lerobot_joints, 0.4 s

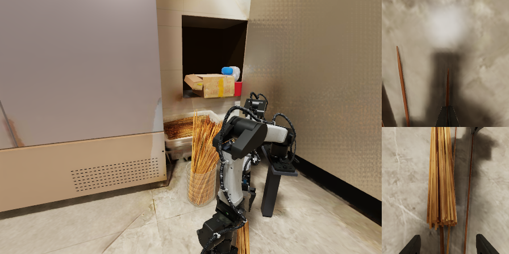R joints 74 167 81 42 -7 -5, 125 286 76, 8 73 -68, 99 -12 -1, 59. L joints 50 162 67 19 -5 -23, 224 523 19, 9 24 -97, 96 -28 2, 2. Camera 252 908 681, 15 -92 -35, -99 -16 0
{"right_j1.pos": 74.1, "right_j2.pos": 166.9, "right_j3.pos": 81.4, "right_j4.pos": 42.1, "right_j5.pos": -6.7, "right_j6.pos": -5.3, "right_grip.pos": 63, "left_j1.pos": 50.5, "left_j2.pos": 161.9, "left_j3.pos": 67.1, "left_j4.pos": 19.0, "left_j5.pos": -4.8, "left_j6.pos": -22.8, "left_grip.pos": 2}

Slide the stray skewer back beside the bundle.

{"right_j1.pos": 74.1, "right_j2.pos": 166.9, "right_j3.pos": 81.4, "right_j4.pos": 42.1, "right_j5.pos": -6.7, "right_j6.pos": -5.3, "right_grip.pos": 64, "left_j1.pos": 51.9, "left_j2.pos": 163.3, "left_j3.pos": 71.5, "left_j4.pos": 15.1, "left_j5.pos": -5.2, "left_j6.pos": -20.9, "left_grip.pos": 0}
